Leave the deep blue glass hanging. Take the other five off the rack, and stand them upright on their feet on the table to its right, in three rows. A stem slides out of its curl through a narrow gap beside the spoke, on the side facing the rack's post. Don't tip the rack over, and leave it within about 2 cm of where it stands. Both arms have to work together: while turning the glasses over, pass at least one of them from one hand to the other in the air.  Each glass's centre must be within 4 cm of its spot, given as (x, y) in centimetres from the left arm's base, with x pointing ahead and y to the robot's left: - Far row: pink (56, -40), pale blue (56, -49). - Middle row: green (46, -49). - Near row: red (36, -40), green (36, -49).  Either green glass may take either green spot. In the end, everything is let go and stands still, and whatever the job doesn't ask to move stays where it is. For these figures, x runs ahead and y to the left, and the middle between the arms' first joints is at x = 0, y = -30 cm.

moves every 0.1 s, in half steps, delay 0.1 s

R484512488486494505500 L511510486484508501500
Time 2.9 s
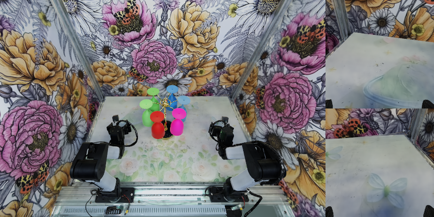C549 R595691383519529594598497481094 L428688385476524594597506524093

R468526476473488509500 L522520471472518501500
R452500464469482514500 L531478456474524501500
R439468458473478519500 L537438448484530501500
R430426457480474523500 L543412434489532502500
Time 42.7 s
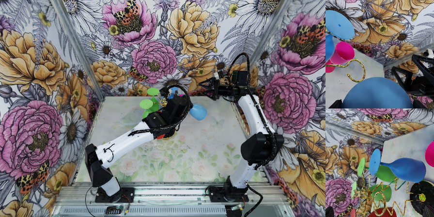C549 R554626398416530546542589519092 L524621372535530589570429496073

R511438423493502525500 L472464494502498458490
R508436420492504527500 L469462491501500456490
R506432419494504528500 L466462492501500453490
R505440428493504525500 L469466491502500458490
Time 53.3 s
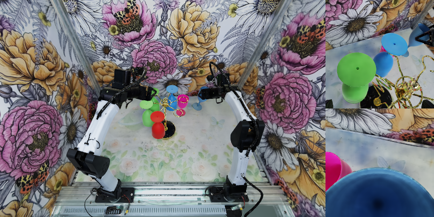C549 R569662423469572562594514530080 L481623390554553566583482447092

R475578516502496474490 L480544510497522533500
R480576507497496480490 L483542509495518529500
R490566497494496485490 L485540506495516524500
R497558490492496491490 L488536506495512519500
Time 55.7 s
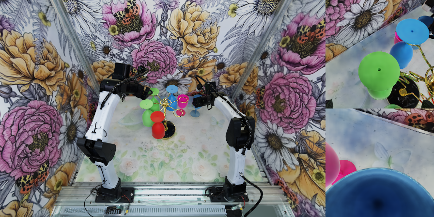C549 R563681423478579558594501534080 L476627397549562561576504435092

R500496503
R500496503
R500496503
R500496503
R504490508507502500490 L515500519507498498500
R509484514512502501490 L531504536511496496500
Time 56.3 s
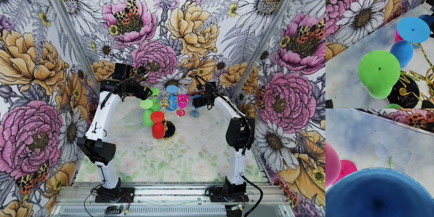C549 R563681423478579557594502534080 L476628397549563561576504435092

R509492512512502501490 L544522544510496497500
R507502508509502502490 L555534547507498498500
R506508502507502500490 L549536545504500498500
R506502502507502500490 L537530544
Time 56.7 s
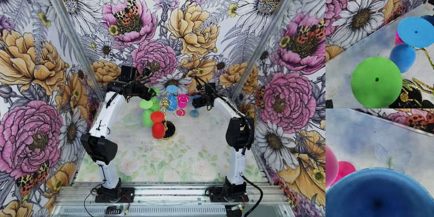C549 R563683423478578559594501534080 L482634402549563561576504435092

R506498502507502500490 L525518537504496498500
R505494504507502500490 L520512530
R504496501 L519508525504498498500
R505500496 L519506522
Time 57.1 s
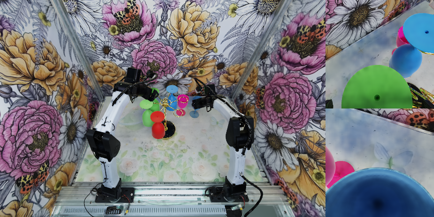C549 R563685424478577560594501534080 L485640406548564560576504435092

R506502495 L515502517
R507504490498502499490 L513502513
R507506488 L512504511
R507506488 L511504508
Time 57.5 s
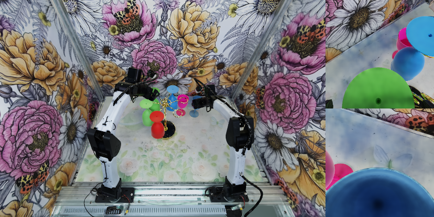C549 R563685424477576561594500534080 L486640408549563561576504435092

R507506488 L510504507
R507506488 L510504507
R507504488 L508506506
R507504488 L505502504
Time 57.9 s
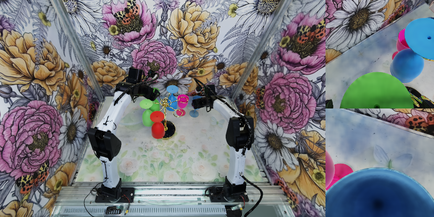C549 R563685424477576561594500534080 L487640408549562561576504435092

R507504488497502500514 L499500502497498500460
R506506489496502499514 L497500500499498502460
R506506489496502499513 L496502499499498502460
R504490501 L497502498499500502460
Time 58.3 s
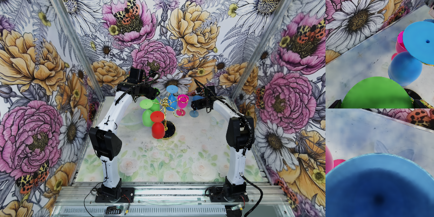C549 R563687422478578559594501534092 L488640409549562561576504435073

R504484508 L495502496499500502460
R504484508 L497502498
R507478498503500500500 L500490493502508507490
R507472488502500501500 L504480488506518512490
R511462476499500502500 L510472487514526518490
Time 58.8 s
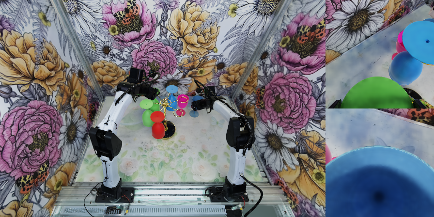C549 R564688422478578558594501534092 L488640409549563561575505434073

R513456467 L514464485524534518490
R514450455497498500500 L516454479529536517490
R512448448 L518444473532536514490
R508442456500496500500 L518448473529530512490
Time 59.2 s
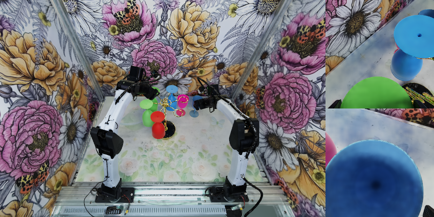C549 R567680418479578559595501532092 L488639408550563559566517427073

R505444464503496500500 L515450474524524508490
R502456474504496501500 L512454474519518505490
R501478483 L515458474514512501490
R498496489 L519464472511510498490
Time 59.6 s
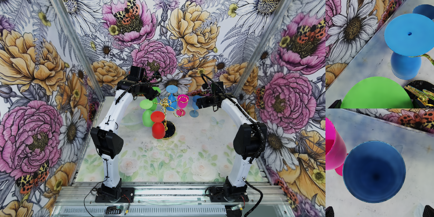C549 R568670413479576561595501532092 L490638408551562559558525423073

R498508493 L523466470510508497490
R496508495 L523466473510506497490
R495504496 L521462479511504496490
R494504498 L519458482514504495490
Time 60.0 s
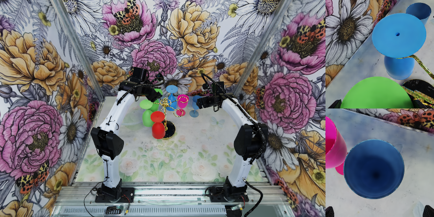C549 R568670412479577561595501532092 L493639405552564557555525421074

R497504498 L517454488515502494490
R497504498 L519452492516504495490
L516452492515502494490
L518454493515504494490
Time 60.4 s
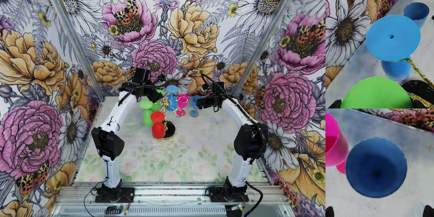C549 R568671412478577560594501533092 L495640404552564557554527421074

L518458496515504494490
L516458495513504493490
L512458497513504493490
L511458498514504491490
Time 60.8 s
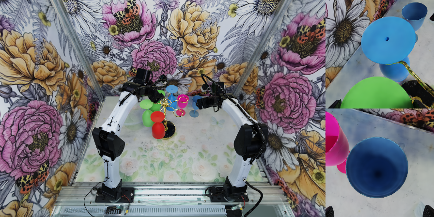C549 R568671412478577560594501534092 L497640404552564557554527420074

L508458499514502491490
L508458499513502493490
L507454498513502493490
L506456495513502493490
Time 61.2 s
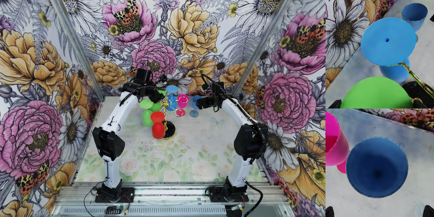C549 R568671412478577560594501534092 L497640404552563557554528420074

L506458495512502494490
L505464494509502494490
L504478495505502496490
L501492498
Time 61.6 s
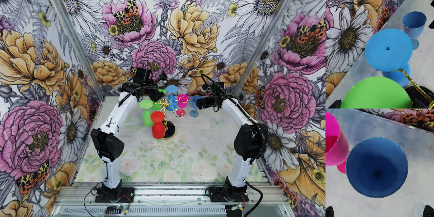C549 R568671412478577560594501534092 L498635404554559560554531422074

hold
hold
hold
hold
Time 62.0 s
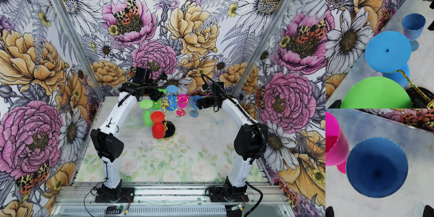C549 R568671412478577560594501534092 L498635404554558560554531422074

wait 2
R492494494496502509500 L507492508506502499490
R484490485493502520500 L516480515512504497490
R475480476491504528500 L506486522511504498490
R473470469489506534500 L497498528508502499490
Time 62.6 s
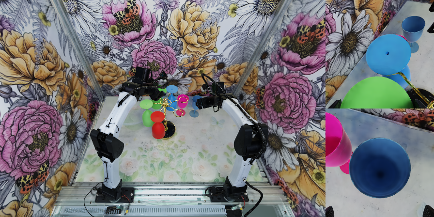C549 R567670411475576559594505533092 L498633404555556561554532422074

R472460464488506539500 L492512534503504500490
R472458458487506540500 L488524542500504500490
R471456455486508542500 L478528551498504499490
R470456454484508543500 L469534557
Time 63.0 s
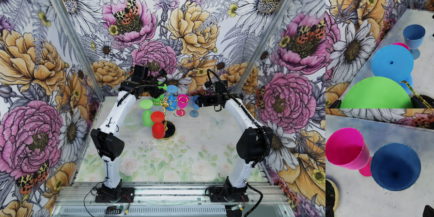C549 R563662407464572560593521531092 L498630406559552562553533422074

R470456457484508543500 L458522568498496493490
R469458461484508543500 L456514574497490488490
R476474469485506533500 L465516559494490488490
R472476471486504532500 L472498549496486482490
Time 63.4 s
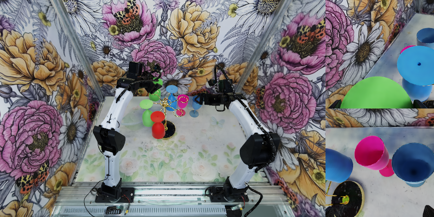C549 R559653402453565560588539527092 L492628416559548565557533425074

R469476469486502532500 L476478545498484476490
R466476469487500530500 L478464546501484473490
R461464465487500533500 L470446545504480465490
R456456462486500537500 L467440543502476461490
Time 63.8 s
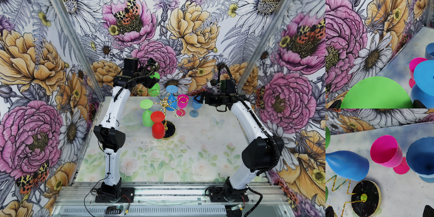C549 R556648398446560559582552523092 L488620421559539571566527430073

R456456462486500537500 L469440531499478459490
R454458462486500537500 L471426521503480457490
R457464470489498534500 L473436515502482461490
R456460469488498536500 L473446512496482459490
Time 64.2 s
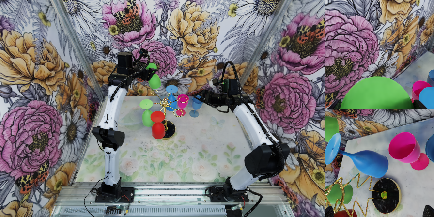C549 R552640392438553558573566519092 L483608424558525578577514438073

R453454466488498539500 L471440505495482454490
R448446460488498542500 L468430496495482451490
R446440459487498543500 L467422487494482448490
R448436460487498543500 L470424480493484447490
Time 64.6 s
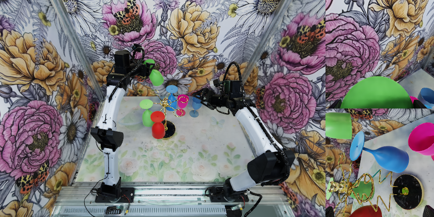C549 R547633386430544556561578514092 L481601424556517581582494444073

R448438463486498545500 L474436478490486444490
R448442463486498545500 L484454475486488446490
R447442464486498545500 L491460473483490447490
R448440466487500543500 L494468468482490448490
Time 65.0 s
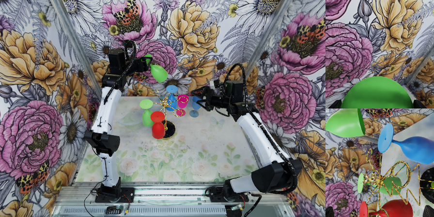C549 R541624379423531555543590510092 L479592419556509582580468449073

R450438467489500544500 L499472462479492449490
R451438468489500544500 L500480454478492450490
R455440470489502544500 L500482450478492450490
R457444474491502541500 L497490448476490449490
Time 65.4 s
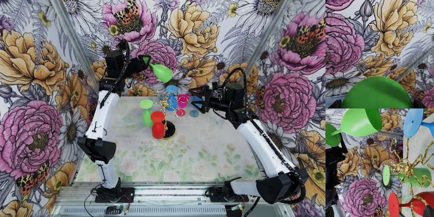C549 R533615372417517553524597505092 L479589412556506583570444457073

R457448477491502538500 L496496446476490449490
R459460484492502534500 L494502442475488451490
R458470488494502528500 L494508442475488451490
R458486498493500520500 L490514440475486451490
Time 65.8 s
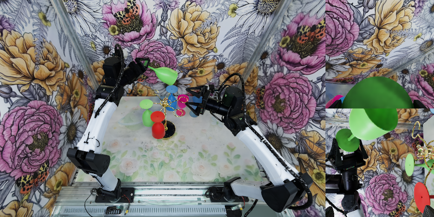C549 R526609365414505550506600501092 L479590400555505583556423468073

R458494508493498512500 L486518439476486449490
R472496514497500508500 L480526440476484449490
R480502520 L478528440479482449490
R486506522 L475534443480480450490
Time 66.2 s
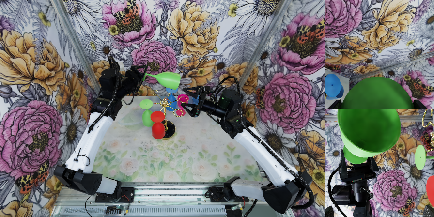C549 R522607363412501548500600498092 L478593387553504585537409482073

R489506522 L473536447482480451490
R489508522 L476526472487482465490
R487510520 L479526481489484472490
R489508517 L481532488493486477490
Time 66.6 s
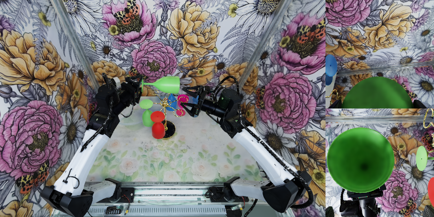C549 R521608364413500549499600498092 L475597376549501587517402492073

R493500510 L484546488490488480490
R500492503 L484538491492490484490
R501488498 L491528498494492491490
R501490498 L494526505496492495490
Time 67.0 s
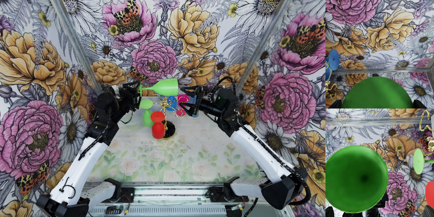C549 R520609366413501549500600497092 L474601372546501589508400497073

R501492498 L497532508494494498490
R501492498 L497536510494494498490
R501494498 L496534509496494499490
R501496498 L497534508494494501490
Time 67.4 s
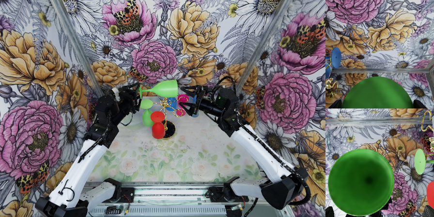C549 R520608366413501550499600497092 L474604371546502589506400499073

L497530508497494500490
L498524509497494500490
L497522510497494500490
L497516513499494502490
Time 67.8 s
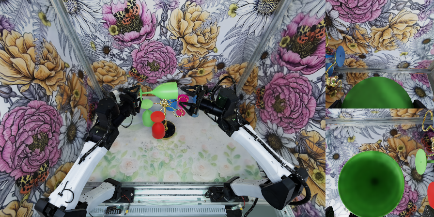C549 R520608366413500550499600498092 L474606370546503589506400500073

L496516515499494502490
L495516514499494502490
L496516515499494502490
L497516513
L498512509
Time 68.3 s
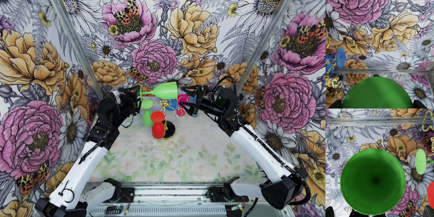C549 R520608366413500550499600498092 L473607370545503589506400501073

L500508507
L501506506
L502504504
L503504502
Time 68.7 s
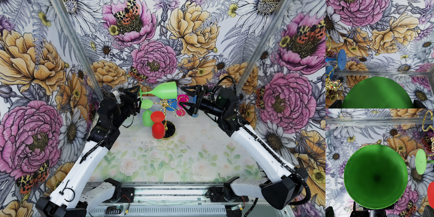C549 R520608366413500550499600498092 L473608371543503590506400501073

hold
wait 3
R487498513501504498500
R476498525501508498500
R459500534501506498500
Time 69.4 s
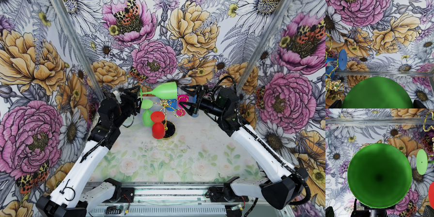C549 R520607366413500550499600498092 L473608371543504590506400501073

R445512539
R447516540497502498500
R451510535
R461504528
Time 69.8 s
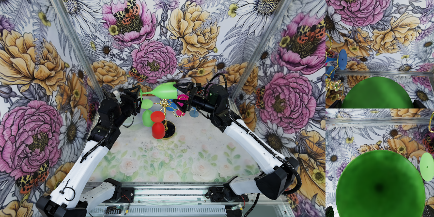C549 R512608370413502550500600497092 L473608371543504590506400501073

R465500523
R470502520503500500500
R473502519
R482504514
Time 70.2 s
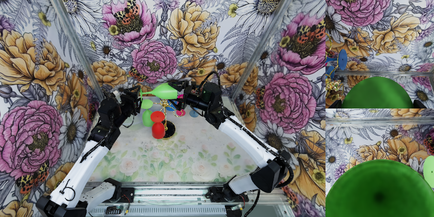C549 R507608373413502550500600497092 L473608371543504590506400501073

R486506509
R492504507
R492504507
R492504507
R492504507
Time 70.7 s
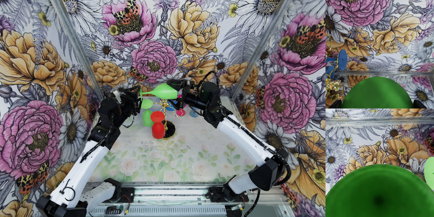C549 R506608374413502549500600497092 L473608371543504590506400501074

R494504505503500500460
R496502505501500498460
R499500502503500500460
R499500502503500500460
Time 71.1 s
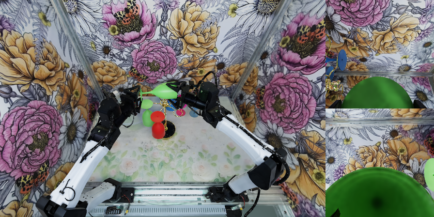C549 R505608374413502550500600497078 L473608371543503590506400501074

R500500500500500500460
L498512499494500501520
L497520498490502503520
R518510489499492494490 L489524482491502508518
